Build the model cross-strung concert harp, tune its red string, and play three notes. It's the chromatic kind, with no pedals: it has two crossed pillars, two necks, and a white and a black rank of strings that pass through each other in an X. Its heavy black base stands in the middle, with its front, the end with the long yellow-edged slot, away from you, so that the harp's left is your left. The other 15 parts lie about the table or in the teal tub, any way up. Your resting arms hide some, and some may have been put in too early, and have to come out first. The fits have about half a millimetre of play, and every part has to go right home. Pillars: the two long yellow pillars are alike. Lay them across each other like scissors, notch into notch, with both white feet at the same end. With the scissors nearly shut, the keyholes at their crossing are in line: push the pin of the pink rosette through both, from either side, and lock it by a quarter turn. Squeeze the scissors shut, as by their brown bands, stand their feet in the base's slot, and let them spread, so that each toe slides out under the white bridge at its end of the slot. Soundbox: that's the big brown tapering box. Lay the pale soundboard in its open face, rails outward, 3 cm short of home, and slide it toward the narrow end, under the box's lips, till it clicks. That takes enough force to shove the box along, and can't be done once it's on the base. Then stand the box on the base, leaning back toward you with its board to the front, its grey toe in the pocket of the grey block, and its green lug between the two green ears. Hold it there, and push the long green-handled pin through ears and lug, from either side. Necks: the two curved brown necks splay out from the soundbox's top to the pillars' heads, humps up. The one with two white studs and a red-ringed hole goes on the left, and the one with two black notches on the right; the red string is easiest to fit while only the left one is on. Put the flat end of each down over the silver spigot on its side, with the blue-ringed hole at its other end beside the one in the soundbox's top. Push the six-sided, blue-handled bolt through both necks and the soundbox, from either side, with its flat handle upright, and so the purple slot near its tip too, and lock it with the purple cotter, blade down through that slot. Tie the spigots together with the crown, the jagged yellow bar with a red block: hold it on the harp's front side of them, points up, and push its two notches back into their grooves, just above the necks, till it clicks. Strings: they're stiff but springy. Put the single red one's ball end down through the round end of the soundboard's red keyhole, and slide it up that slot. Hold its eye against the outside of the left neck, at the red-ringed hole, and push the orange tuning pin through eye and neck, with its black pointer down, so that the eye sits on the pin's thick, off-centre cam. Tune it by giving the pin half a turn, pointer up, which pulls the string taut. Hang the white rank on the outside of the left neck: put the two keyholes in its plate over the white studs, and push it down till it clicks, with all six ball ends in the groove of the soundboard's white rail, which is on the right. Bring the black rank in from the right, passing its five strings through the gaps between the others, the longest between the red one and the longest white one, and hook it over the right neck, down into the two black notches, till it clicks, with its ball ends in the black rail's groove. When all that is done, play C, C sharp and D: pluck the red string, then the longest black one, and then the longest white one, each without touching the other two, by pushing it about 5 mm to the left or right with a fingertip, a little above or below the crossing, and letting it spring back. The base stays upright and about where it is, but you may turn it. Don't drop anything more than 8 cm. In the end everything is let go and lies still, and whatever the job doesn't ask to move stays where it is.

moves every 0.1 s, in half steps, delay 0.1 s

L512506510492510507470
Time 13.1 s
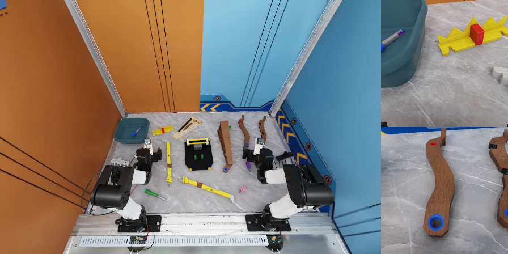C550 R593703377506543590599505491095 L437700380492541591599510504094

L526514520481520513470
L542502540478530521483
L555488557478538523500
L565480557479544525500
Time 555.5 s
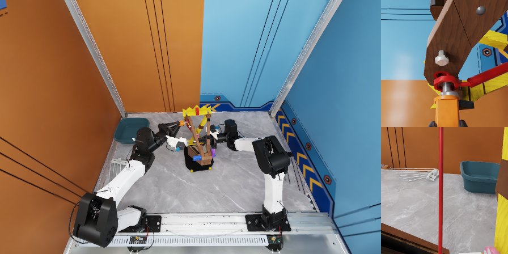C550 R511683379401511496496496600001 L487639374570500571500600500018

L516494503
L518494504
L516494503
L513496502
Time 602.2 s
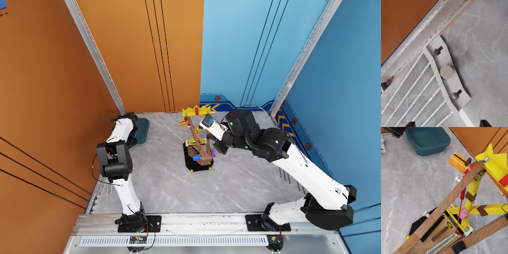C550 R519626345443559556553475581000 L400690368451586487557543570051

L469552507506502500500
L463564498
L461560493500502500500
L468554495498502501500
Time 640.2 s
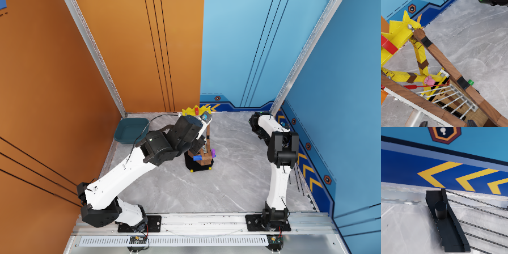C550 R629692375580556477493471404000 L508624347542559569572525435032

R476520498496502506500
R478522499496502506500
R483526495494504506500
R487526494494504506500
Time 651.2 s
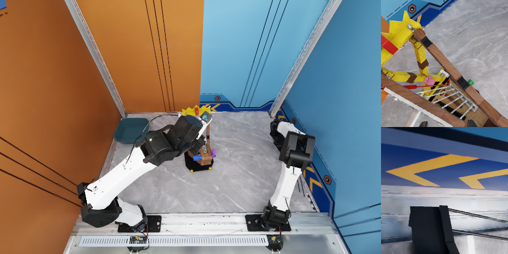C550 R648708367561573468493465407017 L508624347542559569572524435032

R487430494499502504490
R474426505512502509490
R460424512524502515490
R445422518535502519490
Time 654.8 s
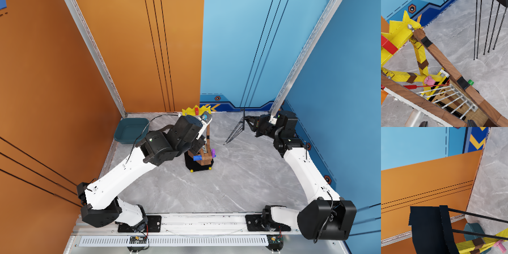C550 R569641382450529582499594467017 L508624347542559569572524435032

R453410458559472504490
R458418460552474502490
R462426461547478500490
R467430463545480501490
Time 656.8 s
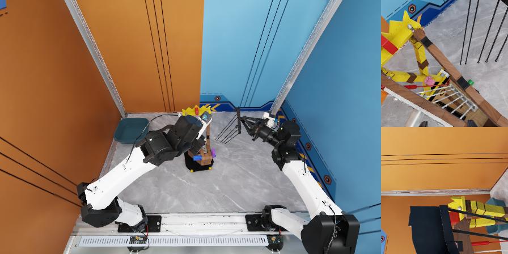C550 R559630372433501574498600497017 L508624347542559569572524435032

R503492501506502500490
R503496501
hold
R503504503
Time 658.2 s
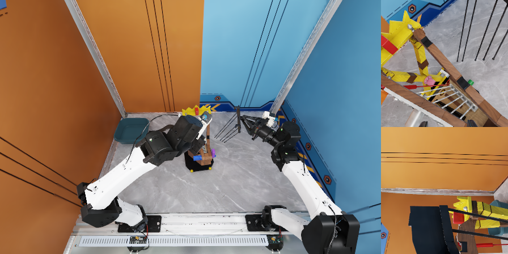C550 R558629371433499574499600501017 L508624347542559569572524435032

R458510496501506502490
R461506497503506501490
R461502497503506501490
R477496500504506501490
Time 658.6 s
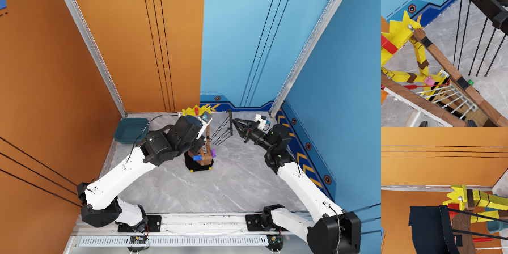C550 R549632369433500574499600499017 L508624347542559569572524435032

R484494502505506502490
R486496503505506502490
R481498501505504502490
R477498500
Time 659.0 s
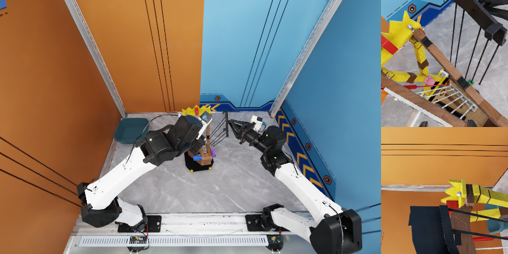C550 R545633369433500575499600499017 L508624347542559569572524435032

R484498504
R487498505
R488502507
R485504505500500500490
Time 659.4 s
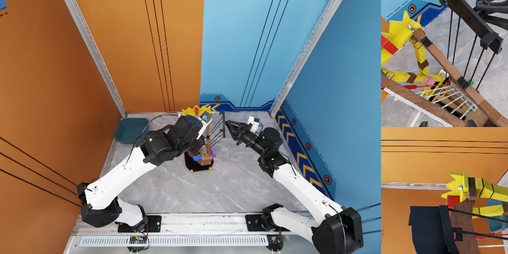C550 R542633368433499575498600500017 L508624347542559569572524435032

R485506505
R488506507
R492506507
R496504508
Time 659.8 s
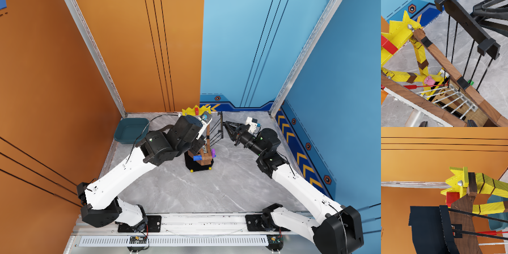C550 R539633367433499574498600500017 L508624347542559569572524435032

R499504509
R497504510
R496504508
R498504507
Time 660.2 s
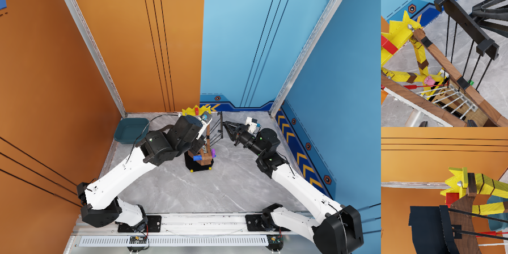C550 R539634367433499575498600500017 L508624347542559569572524435032

hold
R498496501
hold
hold
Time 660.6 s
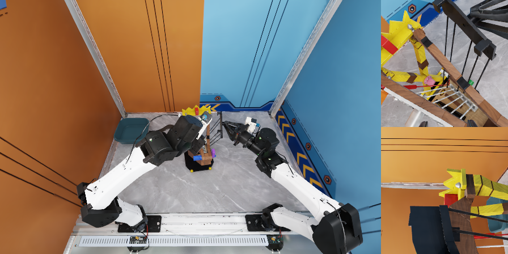C550 R539634368433499575498600500017 L508624347542559569572524435032

hold
hold
R494502500
R485506501502502499490
R478508499
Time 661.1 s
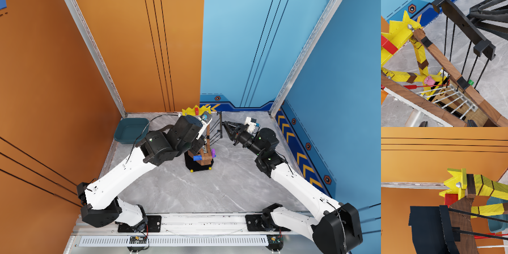C550 R538634368433499574499600500017 L508624347542559569572524435032

R478510497
R483512500
R485512501
R492508503
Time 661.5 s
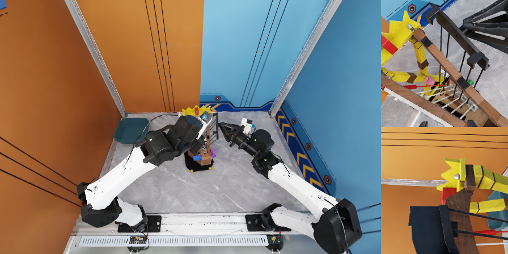C550 R534635367433499574499600501017 L508624347542559569572524435032

R492508503
R492508501
R492508501
R489510500
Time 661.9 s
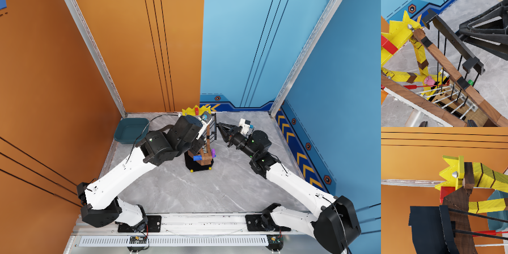C550 R532636367433498575499600501017 L508624347542559569572524435032

R489510500498500501490
R491510499
R496508499
R500506500
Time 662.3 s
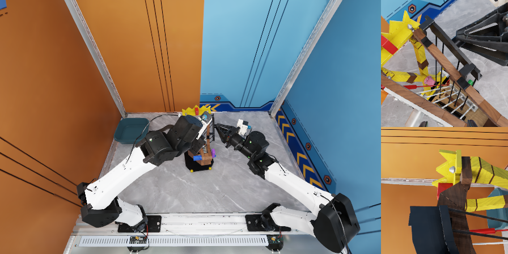C550 R530637367433499574499600501017 L508624347542559569572524435032

R502504499
R500504500
R500504500
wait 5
R496502499
R490504497
R488508496
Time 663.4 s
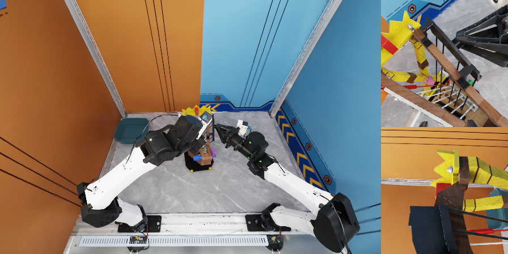C550 R530638367433499574499600501017 L508624347542559569572524435032

R489510498
R494508500
hold
hold
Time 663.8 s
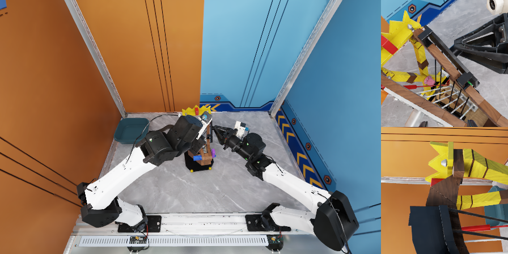C550 R528640366433499574500600500017 L508624347542559569572524435032

R501496502
hold
hold
hold
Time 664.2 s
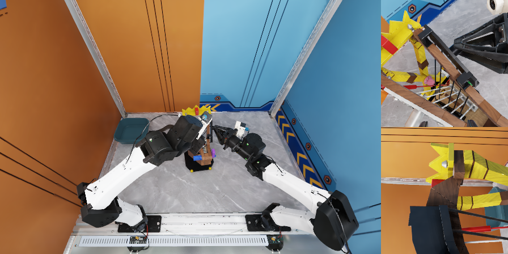C550 R528640366433499575499600501017 L508624347542559569572524435032

hold
R496500499499498498490
R492502496
R488504496
R486506497501496497490
R491508499
R493512498
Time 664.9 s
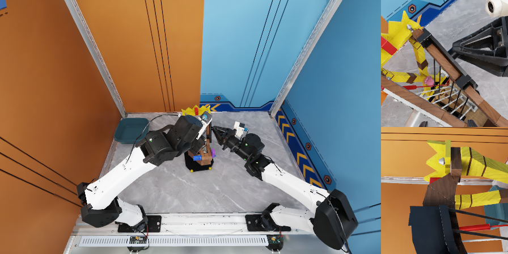C550 R527640366433499574499600500017 L508624347542559569572524435032

R494516496
R494518496
R494516496
R492512496
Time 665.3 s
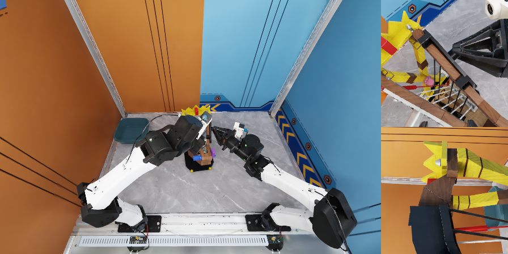C550 R527642366433499574499600501017 L508624347542559569572524435032

R494510496
R494510496
R494510494
R494510496
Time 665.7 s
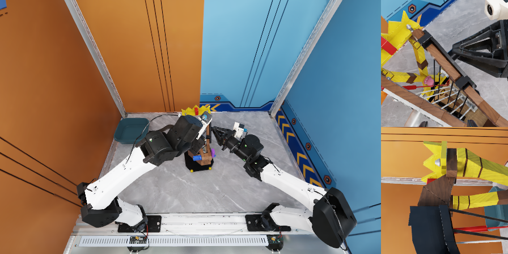C550 R527642366433498574499600501017 L508624347542559569572524435032

R494510496
R494508496
R494508496
R495508498
R495506498
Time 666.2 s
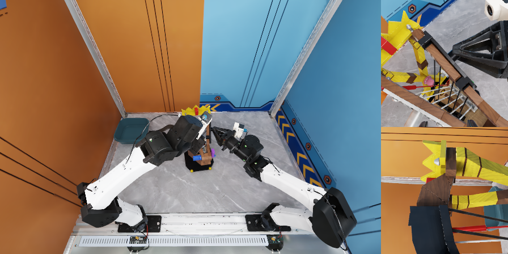C550 R527642366433498574499600502017 L508624347542559569572524435032

R497506497
R497504497
R497504499
R497504499
R497504499
R497504499
R497504499
R499504498
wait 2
R501532502491500493490
R499564504483502487490
R499564504483502487490
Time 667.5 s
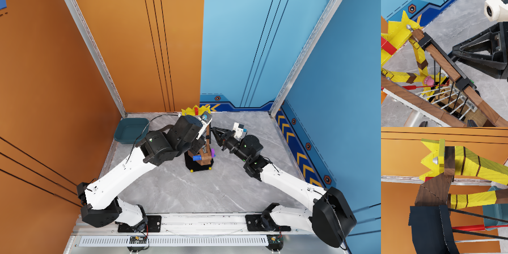C550 R526643366433499574500600501017 L508624347542559569572524435032

R501586504477502483490
R503604501471502479490
R503604501469502479490
R503602501470502481490
R503602501471502479490
R503602501470502475490
R501570502481502483490
R501538504490502491490
R501518502496502495490
R501498502502502499490
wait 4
R501500502502502499516
R501500502502502499516
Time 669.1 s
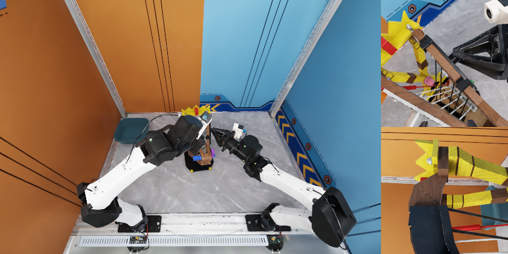C550 R526644366433500574501600500017 L508624347542559569572524435032

R503500501500502500513
R508498505
R508496505
R508496505
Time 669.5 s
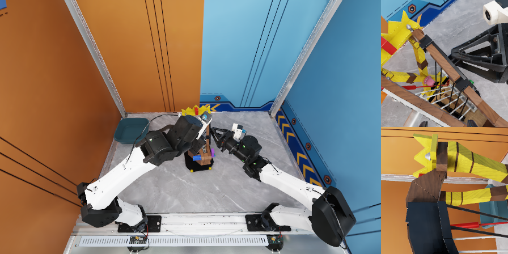C550 R525644366432501574502600501031 L508624347542559569572524435032

R508496505
R508498505
R506496504
R503498503
R503498501
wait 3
R515502484499500498500 L492504495491504493468
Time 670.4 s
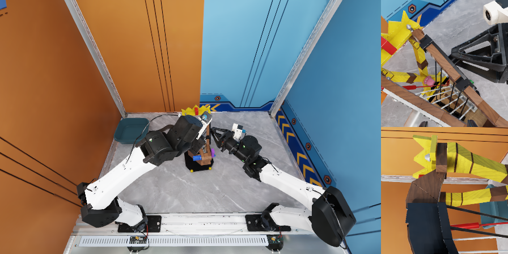C550 R525644366433501574501600500031 L508624347542559569572524435032

R527506469499498496500 L481510490481510483468
R534502447501492497500 L457514488470512475486
R536492436504486499500 L436514487465510468500
R523506453504472494500 L432514489462510465500
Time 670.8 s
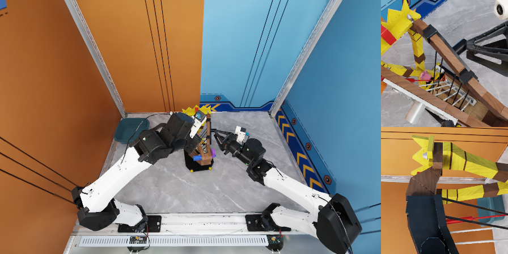C550 R530645362432501574501600499031 L503625349546562564573514433000

R512524474502462489500 L438522488459510464500
R506552500499454481500 L452528490459512464500
R503572508497448475500 L464532490458514462500
R496574508497444475500 L472534489458516462500
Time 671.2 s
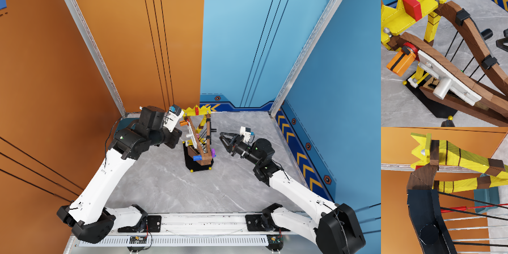C550 R536649361424505565505600498031 L488627352555562556576490436000

R493558505503442480500 L477532489458516460500
R486542503505440483500 L479532490460514459500
R483538506507440485500 L481536494458514460500
R483544506505442483500 L486542503458514460500
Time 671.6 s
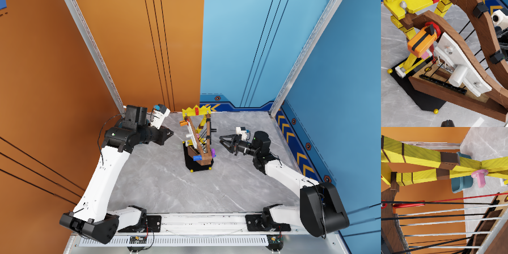C550 R537663365413517546515599493031 L479632354565560547574466442000

R482552504500442483500 L491542510457512458500
R482550504499446485500 L500544513459512457500
R482548502497448486500 L507542514461510457500
R478546497496450489500 L515542518460510455500
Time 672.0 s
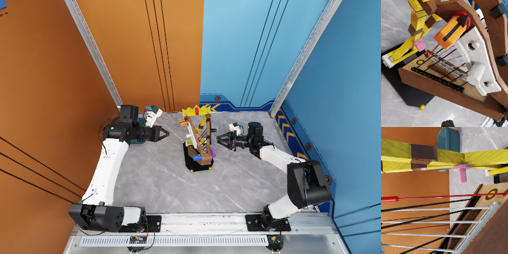C550 R535671371406525524525597496031 L474639359574556537567444451000

R476546494495452491500 L519542523459508453500
R473542491493456492500 L522540530461506452500
R470540488491458493500 L521540535461504452500
R470532488490462495500 L525538540463502452500
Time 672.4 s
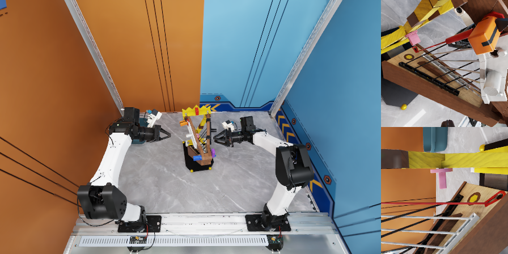C550 R532678376406533507533594501031 L475648364584548527555425464000

R471524485491466499500 L527538545463502452500
R477516485490472502500 L537542544463502452500
R481510488491478503500 L544542544464504454500
R486500484491484505500 L547540536467504457500
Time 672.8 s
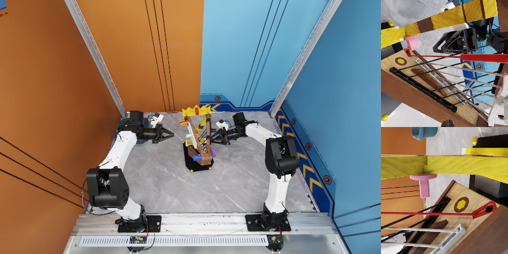C550 R529683379408538494538593505031 L478658371591536522540411480000

R489494481492488507500 L550534533470506460500
R492492477490490508500 L547530523474508465500
R493490481492492507500 L540526522478508470500
R493490486493494509500 L537520514481508477500
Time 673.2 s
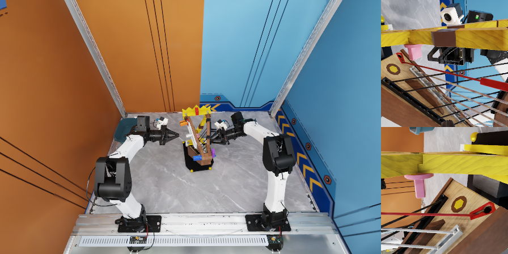C550 R528684379408539491538592507031 L484666377595524520526404494000

R493492486493494509500 L536514506485508482500
R493492488492494507500 L539506501489508487500
R495494491494496506500 L540504498491506488500
R496496495 L542506498493506492500
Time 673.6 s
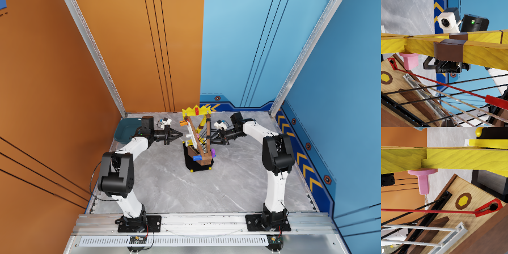C550 R528684377408536488536593505031 L489668380596519518519402499000

R499498496 L540510498492504495500
L534514500492504496500
L523516500493502498500
L519520499493502498500
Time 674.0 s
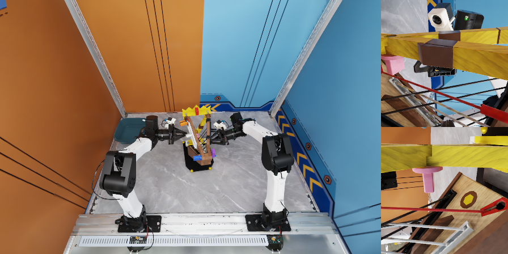C550 R527683377407534487534594505031 L494666380597516516517401499000

L519520499494502500500
L522522496492502501500
L524524496492504501500
L524522496492504501500
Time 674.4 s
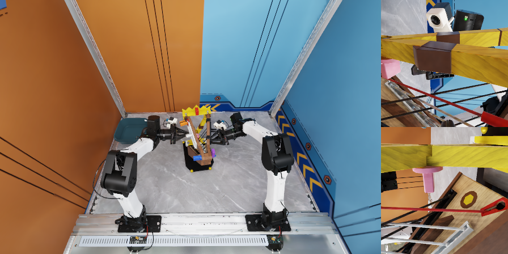C550 R527683377407534487534594505031 L497666380597516516516401499000

L518522498494504500500
L512520498494502500500
L506516500
L506516498
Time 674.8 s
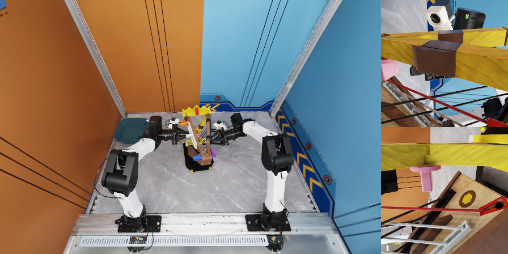C550 R527683377407534487534594504031 L499667379598516515516401500000

L506518498
L506518498
L505516496
L503512497
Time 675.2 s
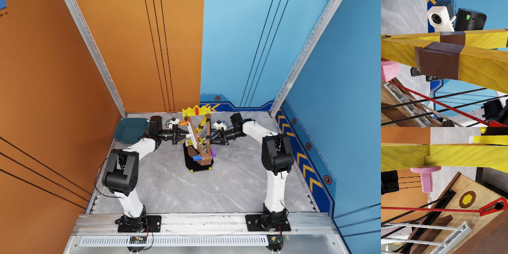C550 R527683377407534487534594504031 L499668380598516515516401500000

L501506497
L501504497
hold
hold
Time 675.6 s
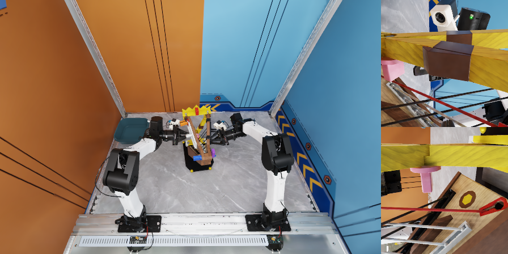C550 R527683377407534487534594504031 L499669379598517515517401502000

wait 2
L508498499
L518498498
L523498500
L525500504
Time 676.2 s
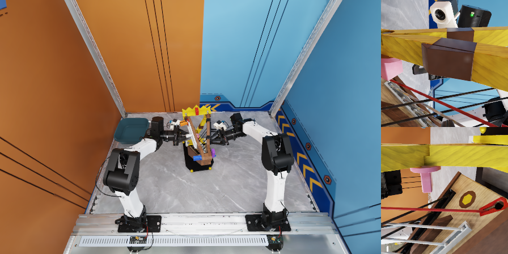C550 R527683377407534487534594504031 L501669379598516513516401502000

L514500508
L510498509
L510494511
L512494510
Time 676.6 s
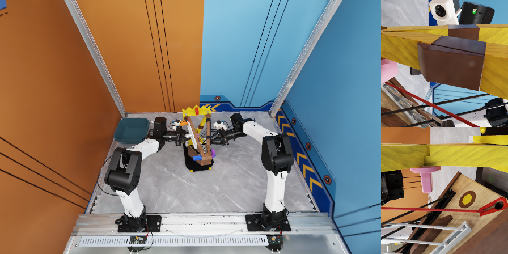C550 R527683377407534487534594504031 L504670378598517512516401503000

L514494510
L512492510
L511490513
L509488512
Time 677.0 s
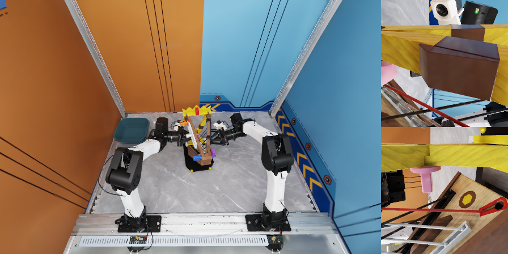C550 R527683377407534487534594504031 L506671378598517512517401504000

L506488511
L506486511506498498500
L504484511506498498500
L503484509506498500500
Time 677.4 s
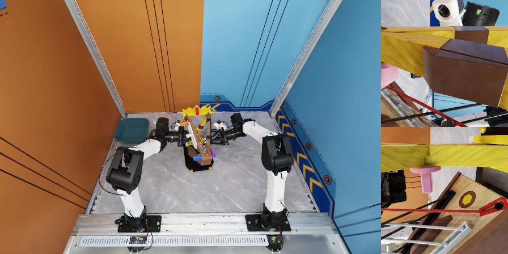C550 R527683377407534487534594504031 L506671378598517513517402505000

L503484509506498500500
L503484509506498500500
L503486508506500500500
L502488506
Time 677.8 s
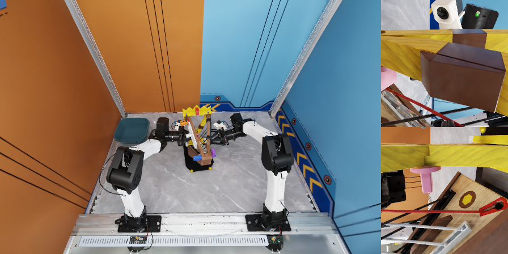C550 R527683377407534487534594504031 L507671379598517514517401504000

L501492502
L501494502
L500494500
L500496500
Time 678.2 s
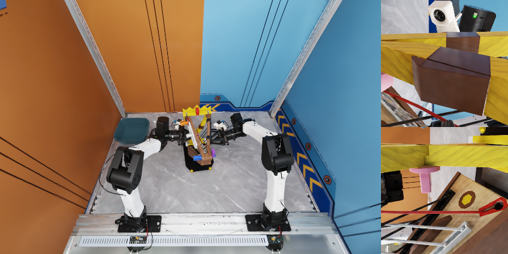C550 R527683377407534487534594504031 L507670380598517514517401503000

hold
hold
L471498496
L440498494
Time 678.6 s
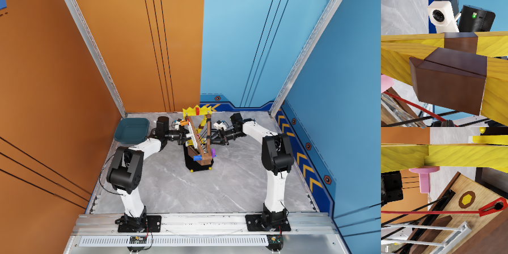C550 R527683377407534487534594504031 L507670380598517514517401502000

L429500492
L444514486501500497500
L473530478503504497500
L492550471
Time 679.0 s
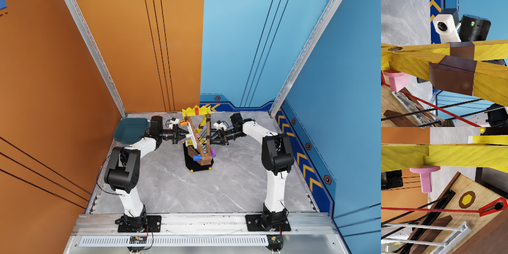C550 R527683377407534487534594504031 L498671382597517517517401500000

L498556471
L500556477
L501558480491504499500
L501554480489502500500
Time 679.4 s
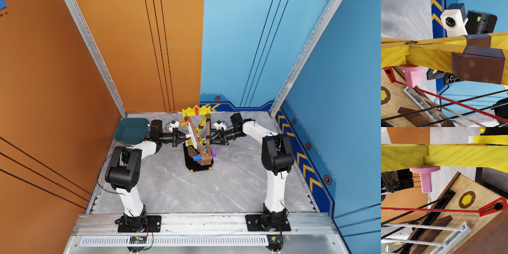C550 R527683377407534487534594504031 L498676381597515517516401496000

L501548480489502500500
L499546481487500500500
L498542484485500501500
L503538484485500501500
